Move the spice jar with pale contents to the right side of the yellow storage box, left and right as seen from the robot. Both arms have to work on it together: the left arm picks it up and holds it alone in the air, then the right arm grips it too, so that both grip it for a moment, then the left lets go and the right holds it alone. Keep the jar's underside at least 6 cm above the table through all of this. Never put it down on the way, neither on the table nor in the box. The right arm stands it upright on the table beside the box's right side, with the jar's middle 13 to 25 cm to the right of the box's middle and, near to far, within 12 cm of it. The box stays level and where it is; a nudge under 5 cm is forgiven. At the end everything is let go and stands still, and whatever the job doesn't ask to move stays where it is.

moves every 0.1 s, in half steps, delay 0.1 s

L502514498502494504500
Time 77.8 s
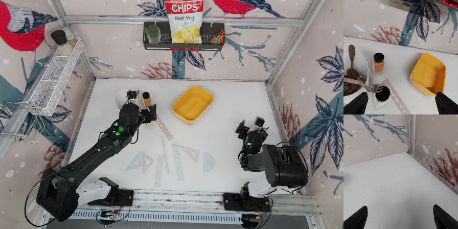C556 R599718377538522590591507459089 L467685384526540588595472485089

L504530494504488508500
L505556490511478513500
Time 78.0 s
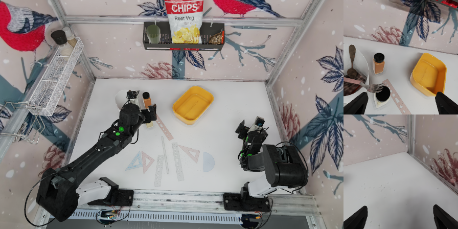C556 R599718377538522590591507459089 L467685384525540588595473486089

L503572490515468517500
L497576490519460519500
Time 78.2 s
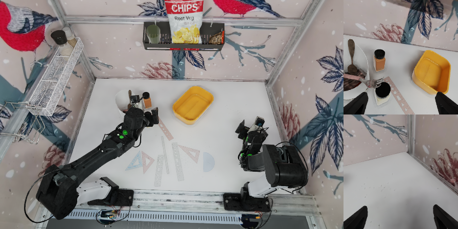C556 R599718377538522590591507459089 L469692382521540589597477488089

L492566494525454519500
L484528501525460509500
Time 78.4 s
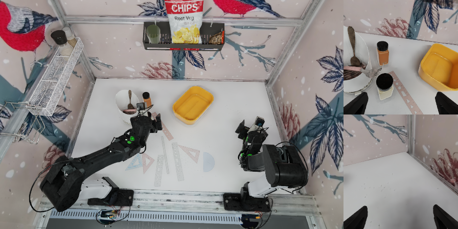C556 R599718377538522590591507459089 L471701380512540591599486493089

L482524501529458508500
L484524499530458506500
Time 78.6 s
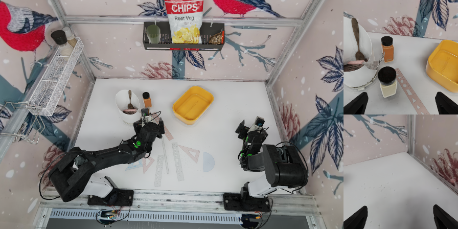C556 R599718377538522590591507459089 L471706379503537593600491501089

L490528495524466507500
L487534491521468509500
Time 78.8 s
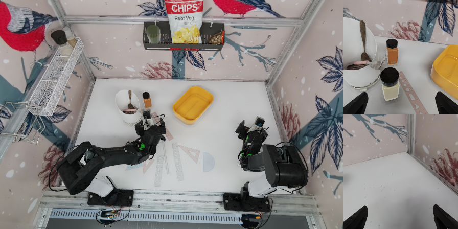C556 R599718377538522590591507459089 L471710379494532595600495507089

L486518493522468505500
L490520493520470505500
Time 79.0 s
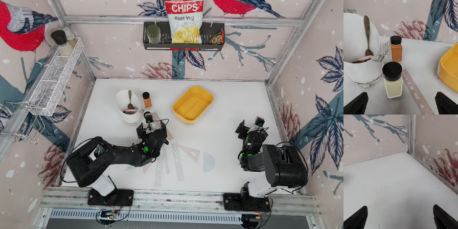C556 R599718377538522590591507459089 L471713379488528595599498513089

L489522491516474505500
L490504495514480499500
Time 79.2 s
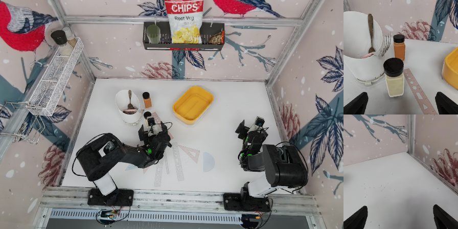C556 R599718377538522590591507459089 L471717378482525595598501519089

L492500494514484497500
L496502496512486499500
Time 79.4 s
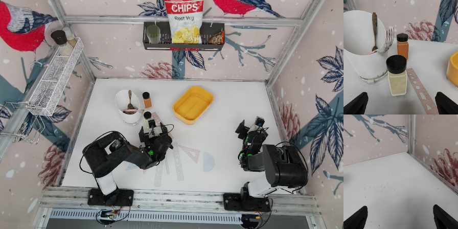C556 R599718377538522590591507459089 L471718378478522595597502522089

L498510496510486501500
L500514494506486504500
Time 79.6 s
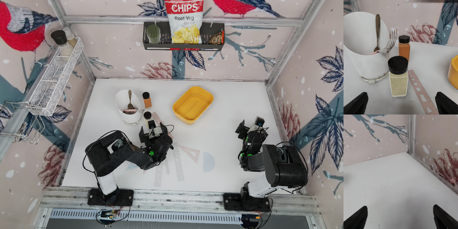C556 R599718377538522590591507459089 L470718377475520595597501525089

L500508496508486502500
L502508496508488502500
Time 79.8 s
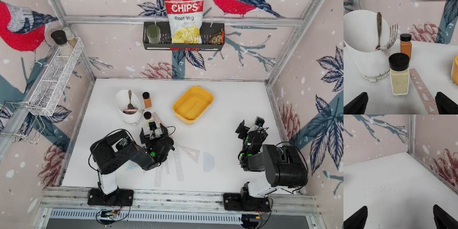C556 R599718377538522590591507459089 L470720377473519594596502527089

L498510494506490504500
L498506496504492502500
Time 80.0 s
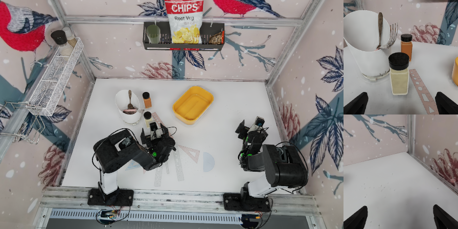C556 R599718377538522590591507459089 L471721377471517594596502529089

L498498496504494500500
L500498498504494500500
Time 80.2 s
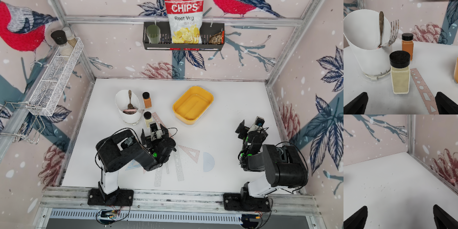C556 R599718377538522590591507459089 L470721377470517594595503530089

hold
hold
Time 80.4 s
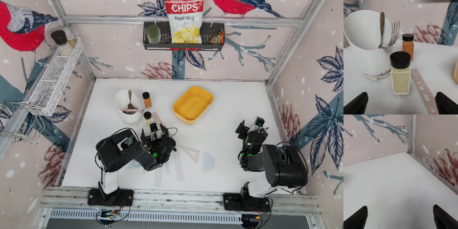C556 R599718377538522590591507459089 L470721377469516594595502531089

hold
hold
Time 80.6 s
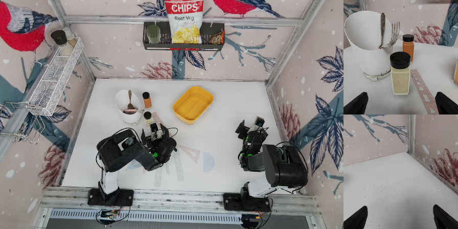C556 R599718377538522590591507459089 L471721377468516594595502532089

hold
hold
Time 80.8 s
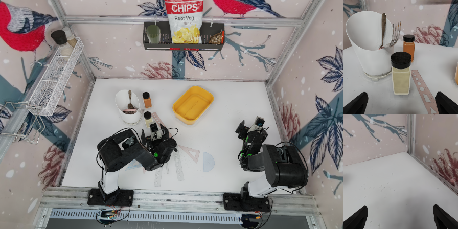C556 R599718377538522590591507459089 L470721376468515593595502532089

hold
hold
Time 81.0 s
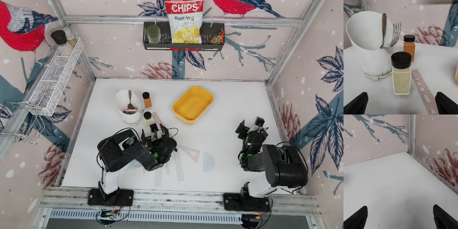C556 R599718377538522590591507459089 L470721376467515593594502533089

L491504521
L485506543
L478510563
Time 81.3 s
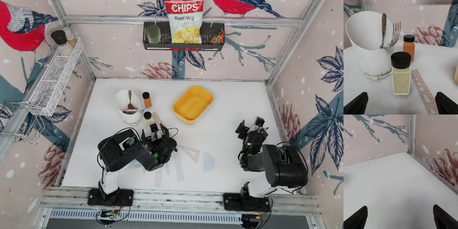C556 R599718377538522590591507459089 L470721377467515593594502533089

L476508572
L486502565
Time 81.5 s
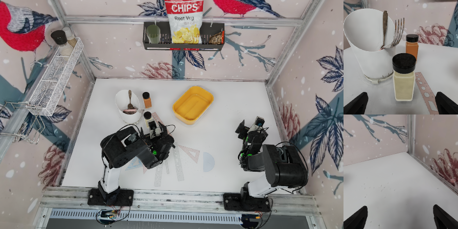C556 R599718377538522590591507459089 L467723382465515592594503535089

L499498542500508498500
L502496536500508500500
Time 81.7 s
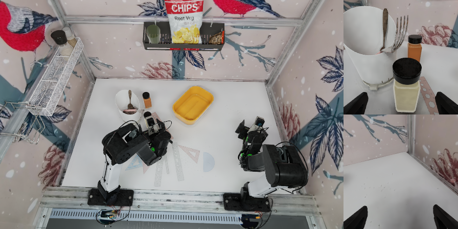C556 R599718377538522590591507459089 L465724386464515592593502536089

L500500534500508500500
L494504536500506500500
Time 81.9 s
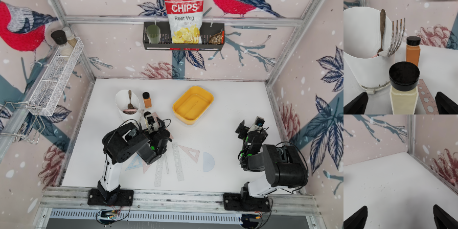C556 R599718377538522590591507459089 L466723388465515593594501535089

L492504531498506500500
L495502524498506500500
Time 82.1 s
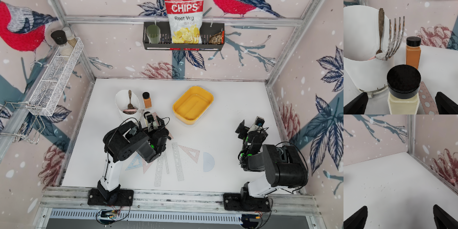C556 R599718377538522590591507459089 L465724391465515593594502535089

L497500524500506500500
L497500524
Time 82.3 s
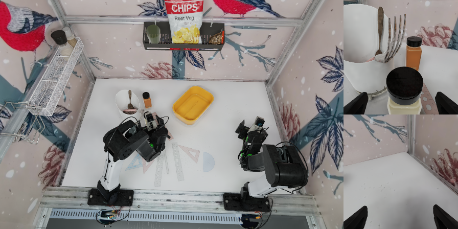C556 R599718377538522590591507459089 L464724392466516593594501534089

L493502524
L493500522
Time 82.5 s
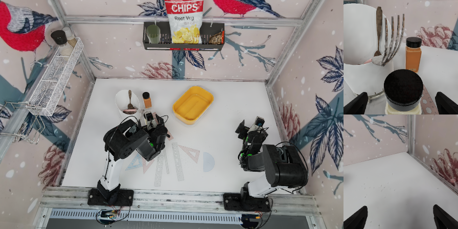C556 R599718377538522590591507459089 L464724393466515593594501534089

L497500518
L499500514
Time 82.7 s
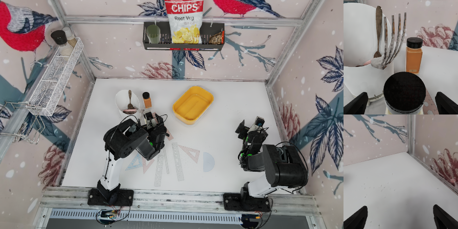C556 R599718377538522590591507459089 L463725395466515593594501534089

L501500510
L498500508
